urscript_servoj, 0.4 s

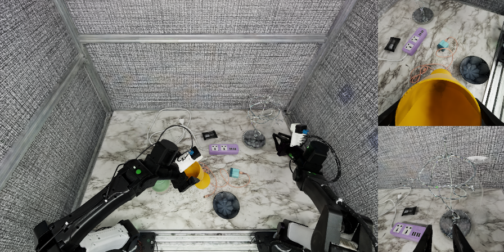R joints -18 69 31 26 -36 6, 375 -328 223, 94 30 -17, 26 -94 -21, 26. L joints -43 63 59 -41 15 15, 200 58 238, 33 -66 -68, -90 -44 -1, 84. Camera -122 64 893, 64 0 -77, 0 -100 0
servoj([-0.3205, 1.2105, 0.5471, 0.4620, -0.6323, 0.1001]) # right
rq_move(184) # right
servoj([-0.7490, 1.0915, 1.0368, -0.7133, 0.2637, 0.2607]) # left
rq_move(27) # left

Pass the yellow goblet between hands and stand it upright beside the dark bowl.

servoj([-0.5247, 1.5094, 0.5115, 0.9769, -0.8401, 0.1200]) # right
rq_move(186) # right
servoj([-0.9669, 1.1619, 1.1060, -1.0319, 0.0314, 0.0804]) # left
rq_move(40) # left
